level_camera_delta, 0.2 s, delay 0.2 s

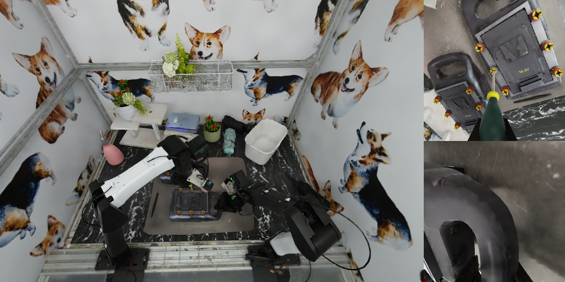R 26 841 312, -66 75 -4, 75 66 2, 32. L -102 676 364, 1 99 12, -50 11 -86, 19. Camera 880, -1 76 65, 100 1 0

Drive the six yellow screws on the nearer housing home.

R500500500500500500468 L496486491507564501481
